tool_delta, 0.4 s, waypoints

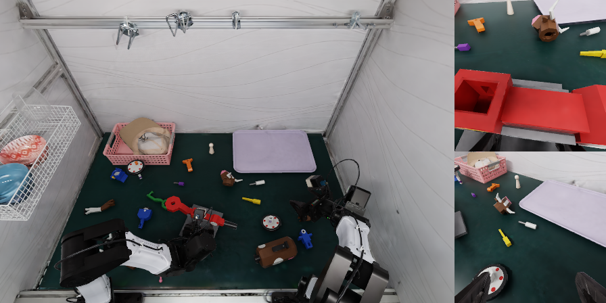R 264 748 430, -55 44 71, 80 3 60, 91. L -85 855 372, 18 49 85, 98 -1 -20, 53. Camera 900, 0 76 65, 100 0 0

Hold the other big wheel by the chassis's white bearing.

R525491476504511494500 L496484445487486517495
